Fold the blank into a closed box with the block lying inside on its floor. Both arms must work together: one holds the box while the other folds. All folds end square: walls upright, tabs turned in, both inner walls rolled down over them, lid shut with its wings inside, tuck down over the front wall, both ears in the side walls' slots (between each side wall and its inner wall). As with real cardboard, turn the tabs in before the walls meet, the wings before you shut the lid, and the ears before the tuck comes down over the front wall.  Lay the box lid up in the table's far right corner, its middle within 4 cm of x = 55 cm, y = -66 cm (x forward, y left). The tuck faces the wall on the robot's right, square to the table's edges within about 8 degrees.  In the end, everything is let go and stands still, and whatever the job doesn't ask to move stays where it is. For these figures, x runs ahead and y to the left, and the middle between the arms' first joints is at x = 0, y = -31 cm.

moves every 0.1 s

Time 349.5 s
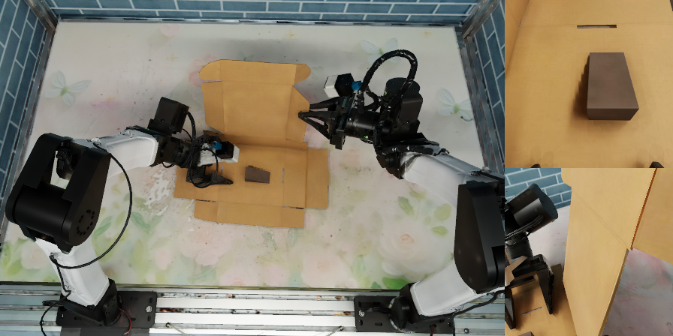C569 R526671350408521532536514592012 L490707331579561496494501400062

R497489489515498502500 L493513497498498507500
R497490491512498502500 L493513497498498507500
R497493493509498502508 L493513497498498507500
R498496494506498502508 L493513497498498507500
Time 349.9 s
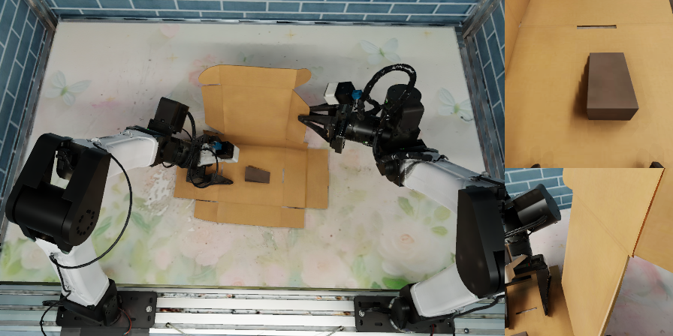C569 R526670348408519534535505593015 L490708331579561496494501400062

R498500492503498502505 L493513497498498507500
R499506492 L493513497498498507500
R498509492497499502500 L493513497498498507500
R498508493496499502500 L493513497498498507500
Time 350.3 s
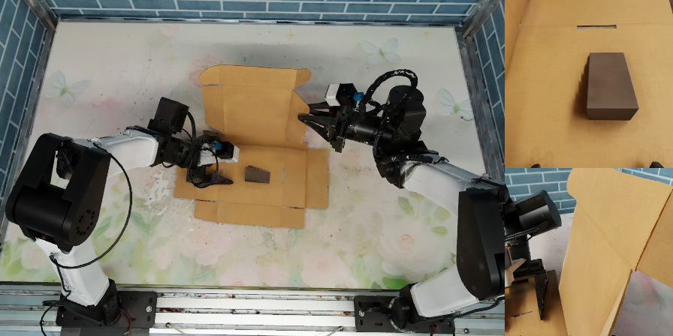C569 R525668348408516535535499594019 L490708331579561496494501400062

R498508493496499501500 L493513497498498507500
R498508494495499501500 L493513497498498507500
R499508494495499501500 L493513497498498507500
R499508495495499501500 L493513497498498507500
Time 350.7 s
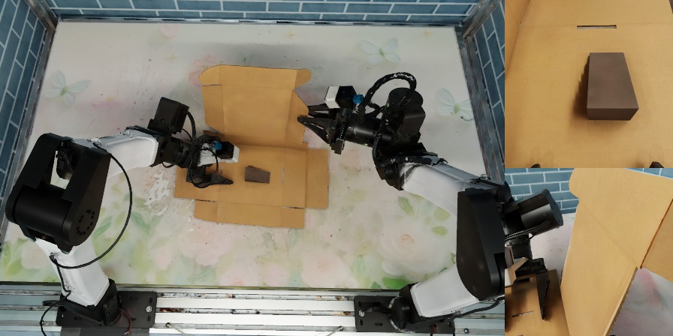C569 R525668347407516534535499594019 L490708331579561496494501400062

R499506496495499501500 L493513497498498507500
R499504498497499501500 L493513497498498507500
R499503498 L493513497498498507500
R499503499 L493513497498498507500
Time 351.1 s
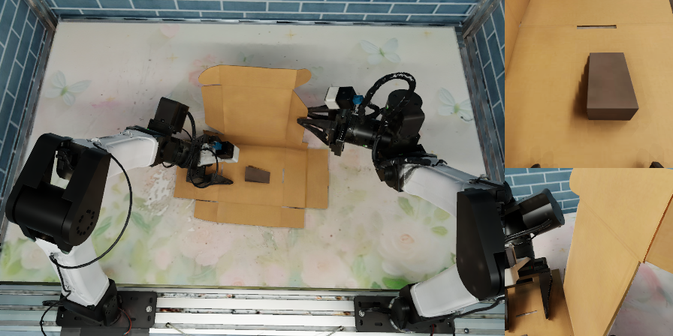C569 R525669346407515534535501594019 L490708331579561496494501400062

R499503499 L493513497498498507500
R500503499 L493513497498498507500
R500503500 L493513497498498507500
R500503500 L493513497498498507500
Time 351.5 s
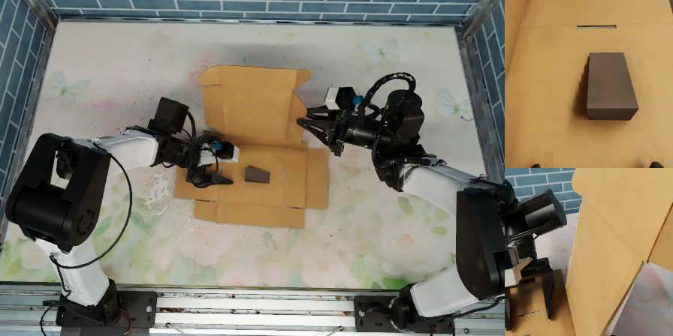C569 R525669346407515533534502594019 L490708331579561496494501400062

R500502500 L493513497498498507500
L493513497498498507500
L493513497498498507500
L493513497498498507500
R500500499500500500492 L493513497498498507500
R500500497500500500492 L493513497498498507500
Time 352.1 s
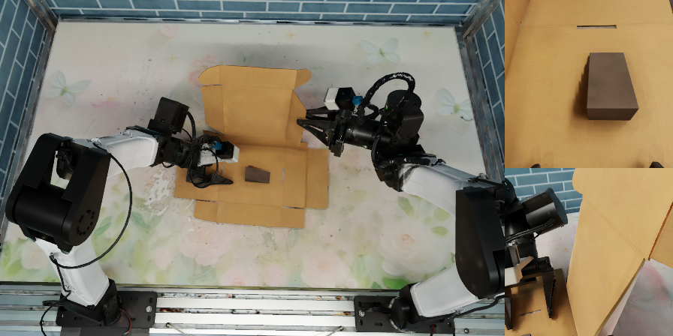C569 R525669346407515533534503594016 L490708331579561496494501400062

R500500495500500500490 L493513497498498507500
R500500493500500500492 L493513497498498507500
R500499494500500499495 L494513496498499507500
R499497496 L494513496498499507500
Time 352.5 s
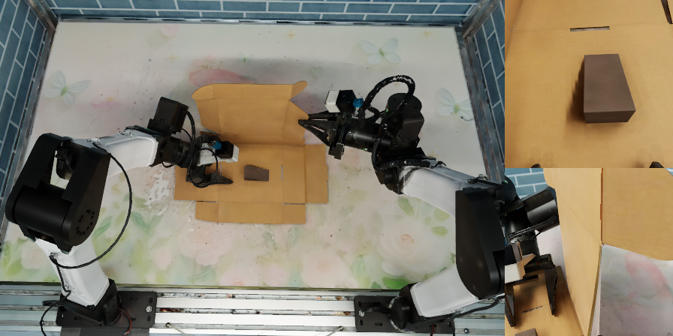C569 R525670345407515533534504594005 L490708331579561496494501400062

R502497495501500499513 L494513496498499507500
R506497493501500499513 L494513496498499507500
R515503488500500496508 L494513496498499507500
R523506485500500492500 L494513496498499507500
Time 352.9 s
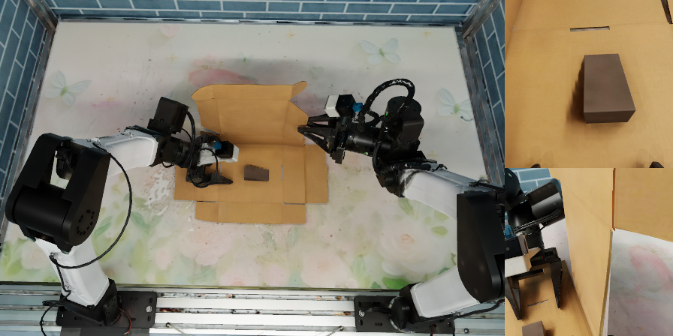C569 R527672343407518532534505594017 L490708331579561496494501400062

R530508483498500488500 L494513496498499507500
R534511482495501485500 L494513496498499507500
R525510491487503489500 L494513496498499507500
R517507503482506493500 L494513496498499507500
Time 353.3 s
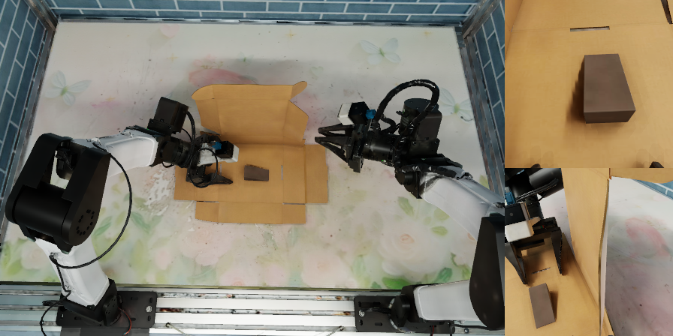C569 R535675339410530532536508593017 L490708331579561496494501400062

R510507511478510496495 L494513496498499507500
R509512515476513497495 L494513496498499507500
R509518516473515498495 L494513496498499507500
R509520516472516498500 L494513496498499507500
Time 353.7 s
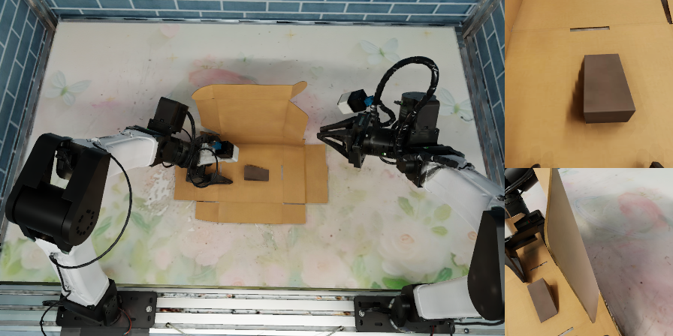C569 R536678341413537533543524587012 L490708331579561496494501400062

R508518516473517498500 L494513496498499507500
R508517516473517498500 L494513496498499507500
R507517514474517498500 L494513496498499507500
R506518513473517498500 L494513496498499507500
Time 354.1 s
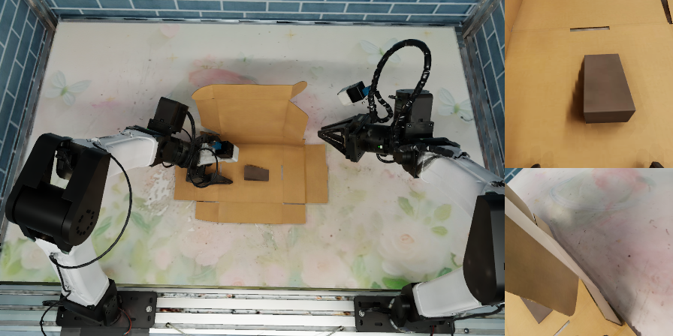C569 R538685345419548534556546568011 L490708331579561496494501400062

R505518512474517498495 L494513496498499507500
R505518513474517498495 L494513496498499507500
R504518513474516499500 L494513496498499507500
R503517513474516499500 L494513496498499507500
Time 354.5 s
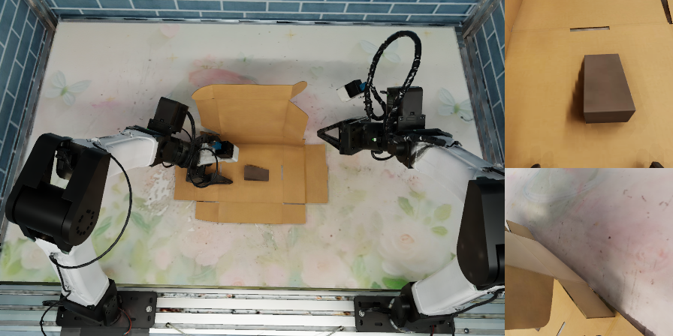C569 R539691348424556532565561546003 L490708331579561496494501400062

R499517514475515498496 L494513496498499507500
R495516514476515498500 L494513496498499507500
R488517515478514498500 L494513496498499507500
R483517515479514498500 L494513496498499507500
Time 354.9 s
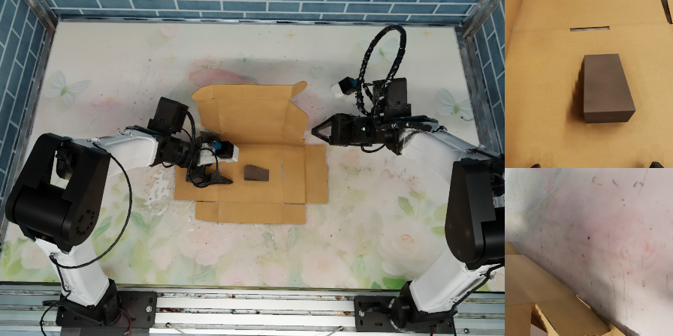C569 R536697352427563527569569523000 L490708331579561496494501400062

R480518515480514498500 L494513496498499507500
R480517516480514498500 L494513496498499507500
R484514514482513498500 L494513496498499507500
R488511512485512498500 L494513496498499507500
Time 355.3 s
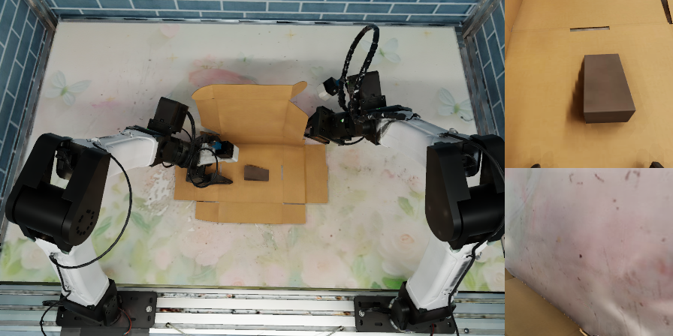C569 R528703355430568522570571503000 L490708331579561496494501400062

R498505503490510498500 L494513496498499507500
R505500496495508498500 L494513496498499507500
R510498492500507498500 L494513496498499507500
R512496489503507498500 L494513496498499507500
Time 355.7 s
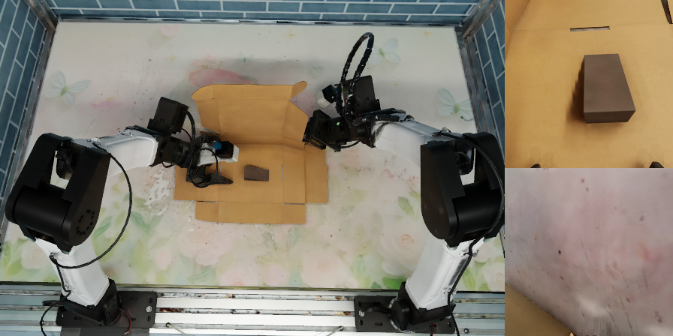C569 R528707351432571520571570492000 L490708331579561496494501400062

R511486495510510498500 L494513496498499507500
R509479503516513498500 L494513496498499507500
R504478502519515498500 L494513496498499507500
R500479500520516499500 L494513496498499507500
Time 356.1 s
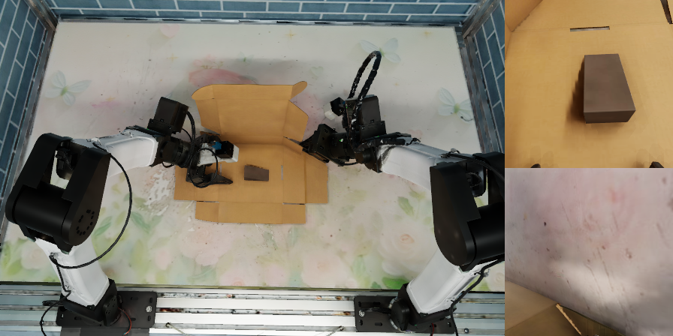C569 R530706345436570531572569490000 L490708331579561496494501400062

R496481498519515499500 L494513496498499507500
R495481500519515500500 L494513496498499507500
R492481502518514500500 L494513496498499507500
R490481501516513501500 L494513496498499507500
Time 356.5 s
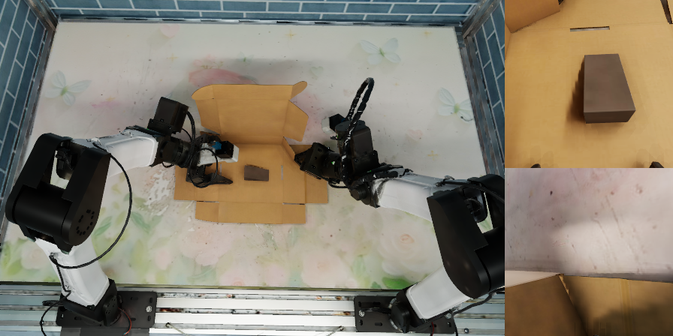C569 R527707338441568544573568491000 L490708331579561496494501400062

R488483502514511501500 L494513496498499507500
R488484503511509501500 L494513496498499507500
R493485506510508502500 L494513496498499507500
R498486508508507502500 L494513496498499507500
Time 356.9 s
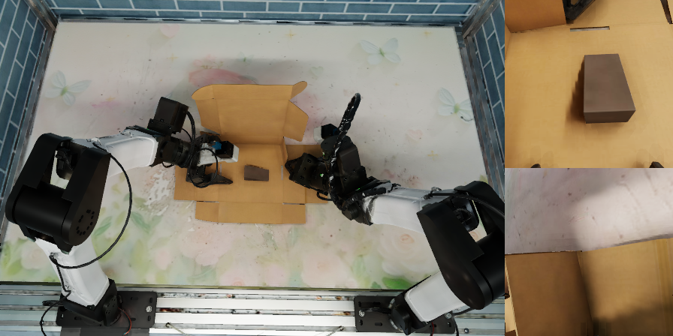C569 R522707335443566550572569492000 L490708331579561496494501400062

R502487509507506501500 L494513496498499507500
R502486509507505501500 L494513496498499507500
R508484500506504501500 L494513496498499507500
R515483491506503501500 L494513496498499507500
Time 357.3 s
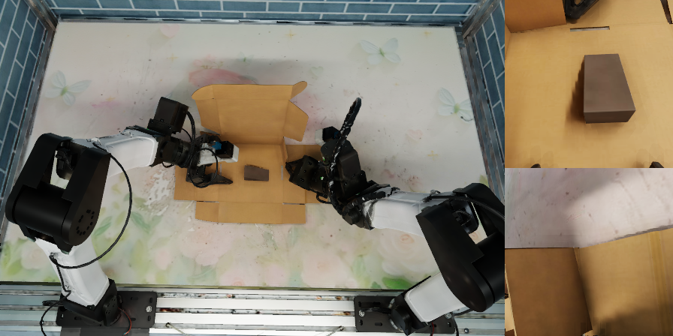C569 R523707333444565552572569492000 L490708331579561496494501400062

R519481481504501501514 L494513496498499507500
R519481476503500502507 L494513496498499507500
R514486469498495503513 L494513496498499507500
R511492462494492504507 L494513496498499507500
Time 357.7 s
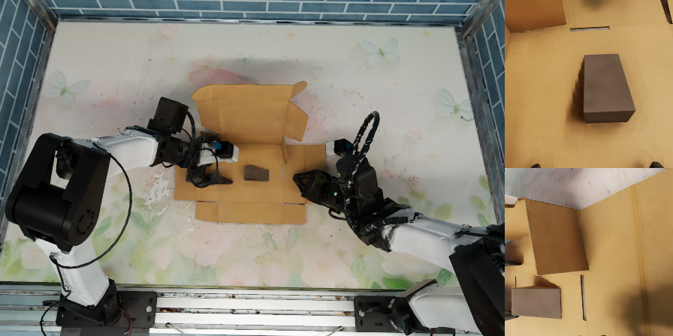C569 R527702324441563551570571493012 L490708331579561496494501400062

R507496465492491504507 L494513496498499507500
R506497460491488504514 L494513496498499507500
R506497458490487505513 L494513496498499507500
R506496462491488504507 L494513496498499507500
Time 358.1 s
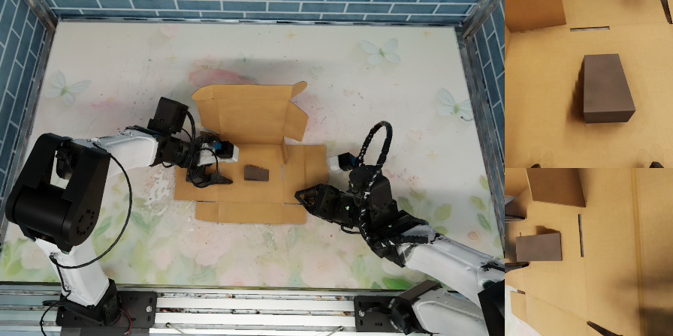C569 R528701313434563540566574493027 L490708331579561496494501400062

R506496464491488504513 L494513496498499507500
R506497467492488503513 L494513496498499507500
R507498469492489503507 L494513496498499507500
R506498472493490503500 L494513496498499507500
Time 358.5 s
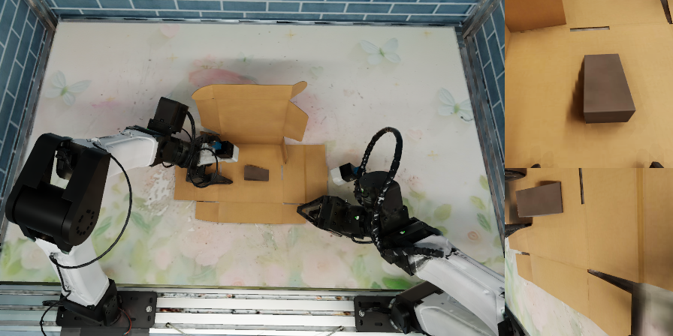C569 R530700303426562526563577493040 L490708331579561496494501400062

R504498480495492502500 L494513496498499507500
R503497486496493502506 L494513496498499507500
R502496491496492502506 L494513496498499507500
R502498498497494502500 L494513496498499507500
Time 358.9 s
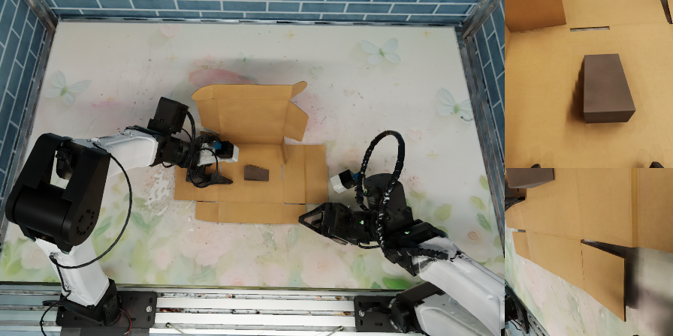C569 R531700298424562517562578492045 L490708331579561496494501400062

R501499503499495502500 L494513496498499507500
R500499506502497501500 L494513496498499507500
R500498508504498501500 L494513496498499507500
R500498511505498502500 L494513496498499507500
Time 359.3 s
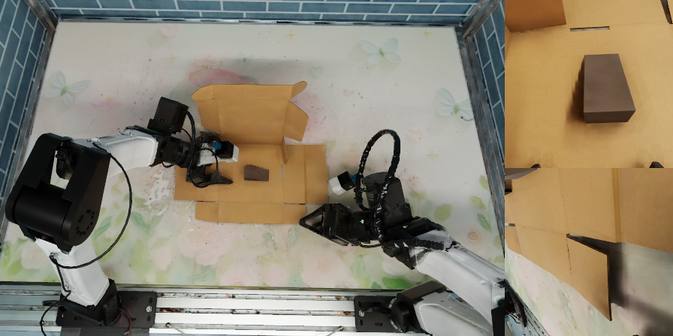C569 R531703297424563513562578490045 L490708331579561496494501400062

R501498512505499502500 L494513496498499507500
R501497511505499502500 L494513496498499507500
R499493510506499502500 L494513496498499507500
R499493508505499502500 L494513496498499507500
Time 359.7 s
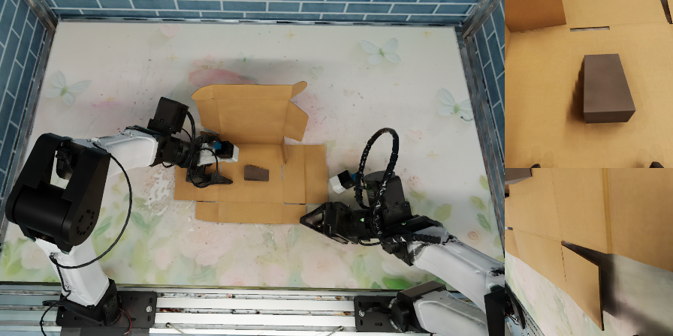C569 R532704299423562514562578491045 L490708331579561496494501400062

R499493507505499501500 L494513496498499507500
R499494506504499501500 L494513496498499507500
R500494506504499501500 L494513496498499507500
R500494506504499501500 L494513496498499507500
